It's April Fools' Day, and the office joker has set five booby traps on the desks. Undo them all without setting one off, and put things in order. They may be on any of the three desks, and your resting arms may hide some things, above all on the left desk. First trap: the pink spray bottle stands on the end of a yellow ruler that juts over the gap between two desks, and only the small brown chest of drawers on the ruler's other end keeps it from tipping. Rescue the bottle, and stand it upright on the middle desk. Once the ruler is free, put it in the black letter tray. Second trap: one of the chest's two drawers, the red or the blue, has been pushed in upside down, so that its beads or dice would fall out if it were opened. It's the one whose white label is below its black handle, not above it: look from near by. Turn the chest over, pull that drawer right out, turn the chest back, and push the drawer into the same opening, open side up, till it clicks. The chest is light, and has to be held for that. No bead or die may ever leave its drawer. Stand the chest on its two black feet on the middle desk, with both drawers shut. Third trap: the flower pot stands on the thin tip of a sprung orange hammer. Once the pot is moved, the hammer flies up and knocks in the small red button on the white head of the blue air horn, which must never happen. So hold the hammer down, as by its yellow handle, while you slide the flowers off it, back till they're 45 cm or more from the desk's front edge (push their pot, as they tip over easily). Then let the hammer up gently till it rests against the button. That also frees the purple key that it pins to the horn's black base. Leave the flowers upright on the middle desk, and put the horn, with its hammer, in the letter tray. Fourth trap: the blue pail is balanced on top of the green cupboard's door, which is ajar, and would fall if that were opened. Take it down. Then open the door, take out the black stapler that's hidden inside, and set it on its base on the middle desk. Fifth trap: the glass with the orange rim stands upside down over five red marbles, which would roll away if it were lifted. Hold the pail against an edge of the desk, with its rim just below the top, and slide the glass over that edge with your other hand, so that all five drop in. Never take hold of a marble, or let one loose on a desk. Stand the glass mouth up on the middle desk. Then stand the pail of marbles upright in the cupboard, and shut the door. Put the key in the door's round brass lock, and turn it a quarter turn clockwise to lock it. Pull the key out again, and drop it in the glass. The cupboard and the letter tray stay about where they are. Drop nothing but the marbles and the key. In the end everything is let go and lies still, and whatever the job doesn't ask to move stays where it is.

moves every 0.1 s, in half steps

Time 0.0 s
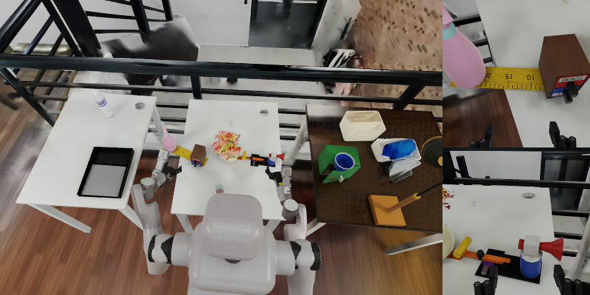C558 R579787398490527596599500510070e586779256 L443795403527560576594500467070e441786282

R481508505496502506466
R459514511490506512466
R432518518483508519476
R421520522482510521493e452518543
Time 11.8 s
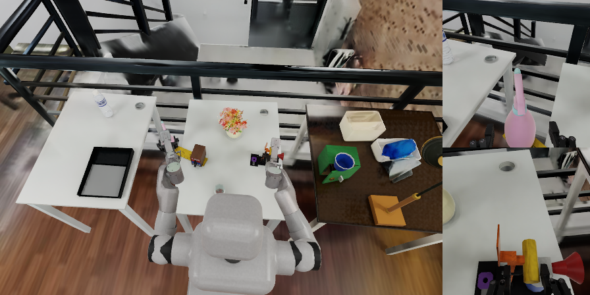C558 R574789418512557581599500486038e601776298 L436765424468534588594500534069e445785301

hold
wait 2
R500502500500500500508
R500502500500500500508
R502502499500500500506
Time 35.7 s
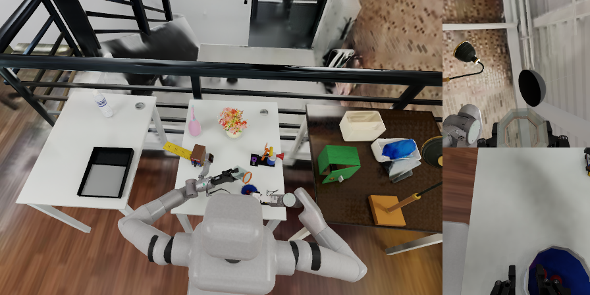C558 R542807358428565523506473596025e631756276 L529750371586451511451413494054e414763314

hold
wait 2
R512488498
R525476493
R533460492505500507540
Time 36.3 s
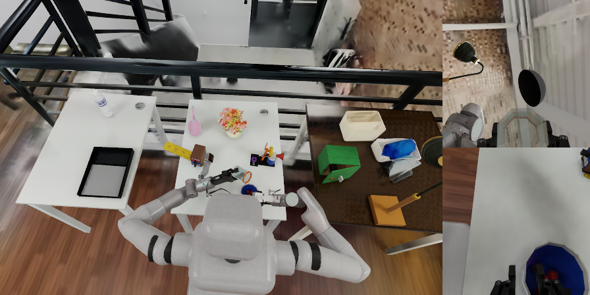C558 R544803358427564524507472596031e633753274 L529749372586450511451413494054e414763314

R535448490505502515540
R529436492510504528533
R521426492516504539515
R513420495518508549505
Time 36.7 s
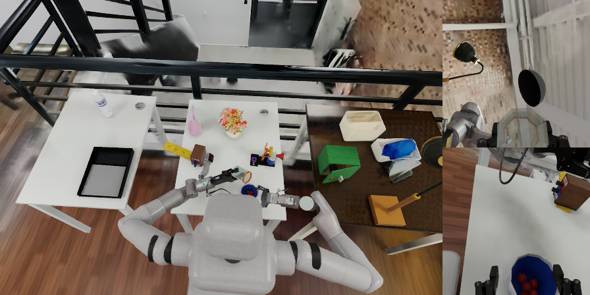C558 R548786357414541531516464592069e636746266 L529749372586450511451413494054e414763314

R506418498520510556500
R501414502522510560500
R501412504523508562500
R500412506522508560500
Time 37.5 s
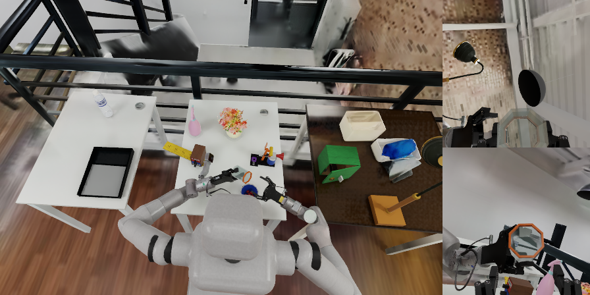C558 R548754358415464539551465578069e623760257 L529749372586450511451413494054e414763314

R499492503502500506500
hold
hold
hold
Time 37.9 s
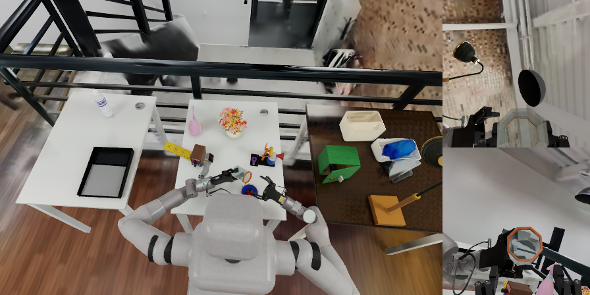C558 R548753358416463539552465578069e622761258 L529749372586450511451413494054e414763314

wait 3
R496498501
R492496503
R487492505503500501500
R484490508
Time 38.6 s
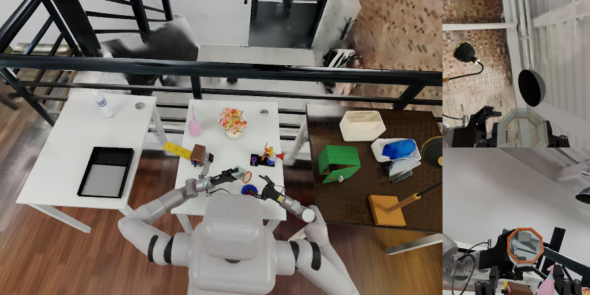C558 R547753359416463539551465578069e621762259 L529749372586450511451413494054e414763314

R477486513
R471482515503500503500
R463478516
R460476519
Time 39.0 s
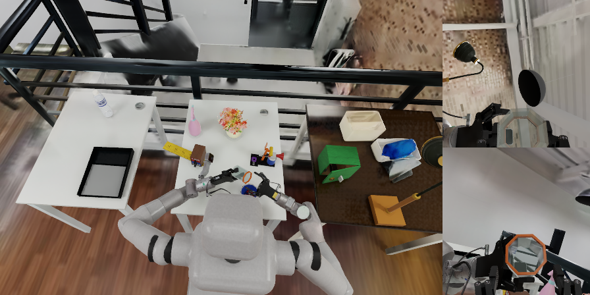C558 R541750362416462539552465578069e618766262 L529749372586450511451413494054e414763314

R461476516
R467478514
R474484511
R482486509
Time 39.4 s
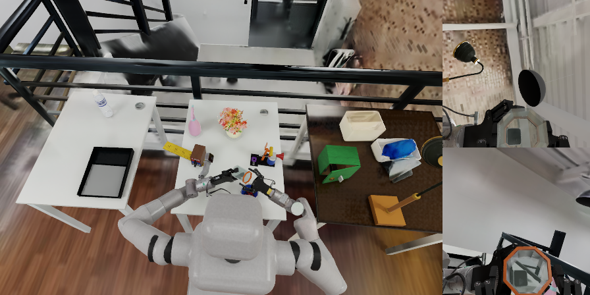C558 R535747365416462538552465578069e616769265 L529749372586450511451413494054e414763314

R491492503500502500471
R496494501500502500471
R499498498500500500480
R499500498500500500487
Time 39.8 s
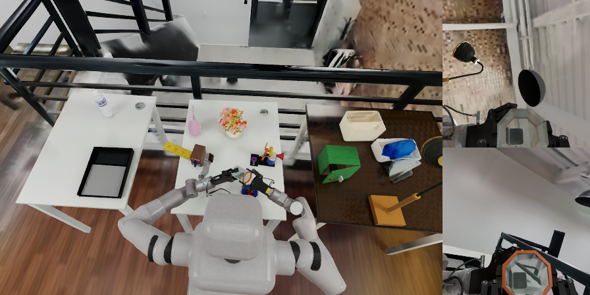C558 R534746365416462539552465578055e615769265 L529749372586450511451413494054e414763314

R499500498500500500487
R499500498500500500487
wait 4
R500500500 L500500500500500500517
R498500501 L501500497500500500517
R501498502 L497502499500500500514
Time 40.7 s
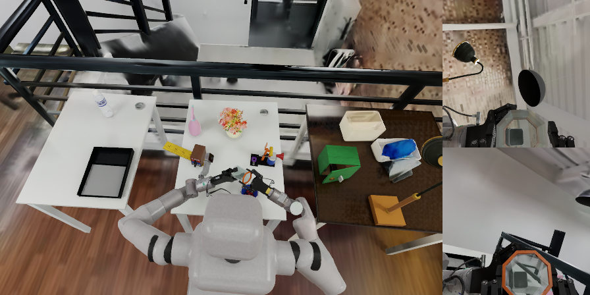C558 R534747365416462539552465578055e615769265 L529749372586450511451413493068e414763314

L495504498
L482512496
L470522494
L454536497500498506500
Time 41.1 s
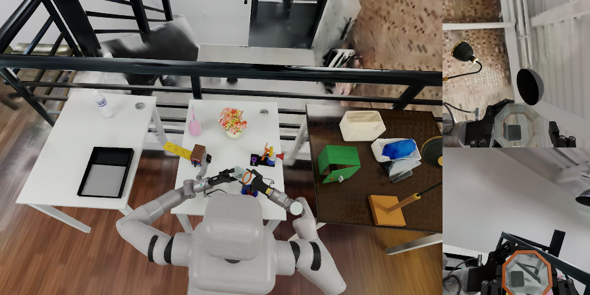C558 R534747365416462539552465578055e616769265 L524751371586450511450414493069e412762313

L444542499502496510500
R515500507491504493490 L440548509508488523500
R528504513482508485490 L440552516512482532500e455464463
R550522516470512475490 L439550524518476544500e447450460
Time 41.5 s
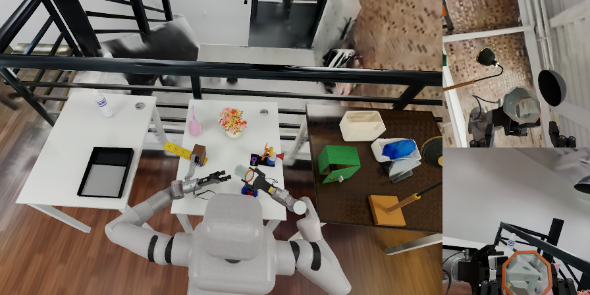C558 R538747367416472545553469579055e620765263 L513760373592464516467407482069e404755307

R565542521459514468490 L440552528522472554500
R578568523452516462490 L439548531526470559500
R583586523449516459490 L438548529526470559500
R585596524446518458490 L438548529525470557500
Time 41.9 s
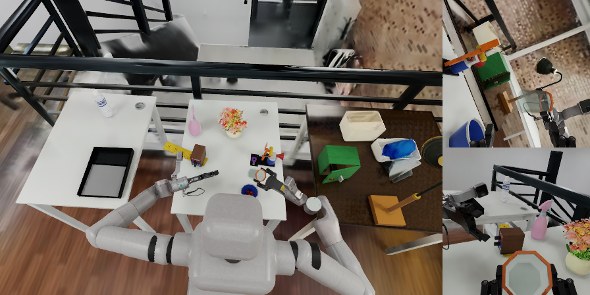C558 R554761373420512558557484581055e632750260 L501770381594499535512408462069e395741300

R586596526446518456490 L440550528525470557500
R582596526449516459490 L442550527523472558500
R580594528454516461490 L442548527523472558500
R572594527462514465490 L442546527525470557500
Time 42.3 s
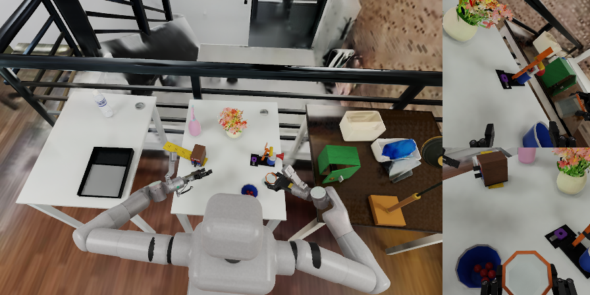C558 R570782377436554555563497577055e639741267 L488780389578527557557431455069e391731296

R561592527468512471490 L443546525525470557500
R542584521478508480490 L444550522522472556500
R528572519487506488490 L445548524522472556500
R510556511494504496490 L448548525521472552500
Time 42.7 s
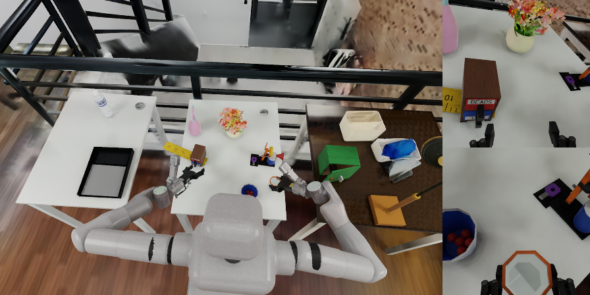C558 R578800380447570548567500574055e640742274 L475789396547541578588471462069e390730295

R505546507 L457544522522474548500
R501532504 L465540515516478539500e516558503
R501524502 L474536510511482530500e517556500
R501510502499500498517 L484522504505490515500
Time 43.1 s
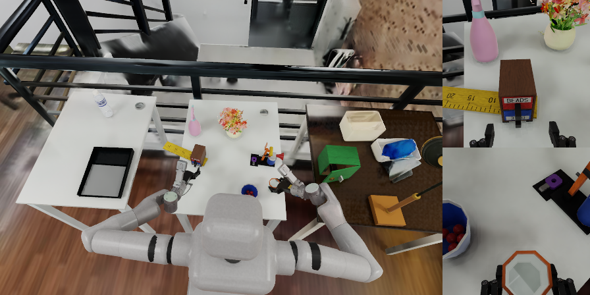C558 R578805381447570548568500574055e638745275 L468795400524540588597499474069e393739296

R501504502499500498517 L497512499
R502502499500500500514 L499506498
L499506498
R502504499 L501506496
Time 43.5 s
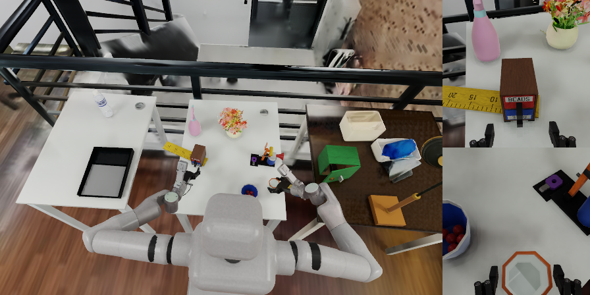C558 R578805381447570548568500574069e638745275 L467795400524540589597500474069e393740296

R502504499 L501506496
L501504497
L501504497
L499504498
L499504498
L499504498
L499504498
L499504498
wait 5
R508486493
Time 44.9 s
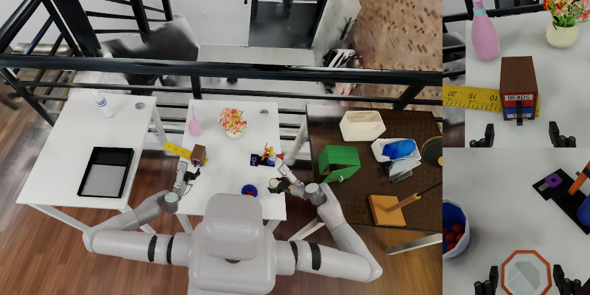C558 R578805380447570548568500574069e639744275 L467796400523540588597500474069e393741296

R514474486
R532456482
R543450478
R562442484504500499493
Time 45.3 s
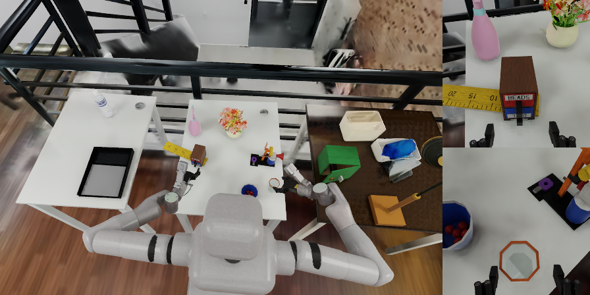C558 R584795378446568550568500573069e642736271 L467796400523540588597500474069e393741296

R572442487504502501493
R578460504505504502494
R578478516505506509500
R566506540514508514500
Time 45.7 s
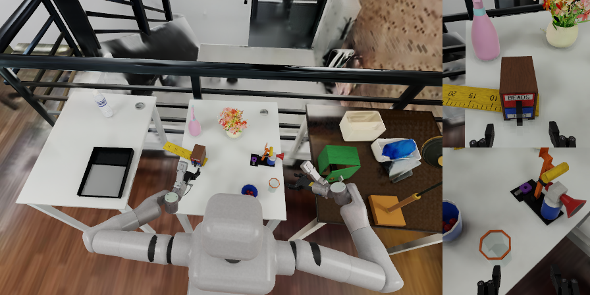C558 R599788380444563554569499572063e643731267 L467796400523540588597500474069e393741296

R553526557519512518500
R536558570523514522500
R524570585528514524500
R499570585526512525500
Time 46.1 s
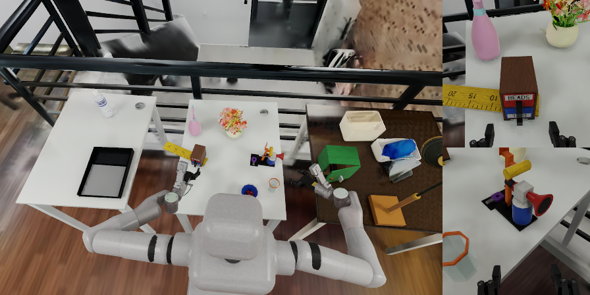C558 R606801392442545568575498566063e637745273 L467796400523540588597500474069e393741296

R481556583524512525500
R455538570520510520500
R439530556514508516500
R431512540510506511500
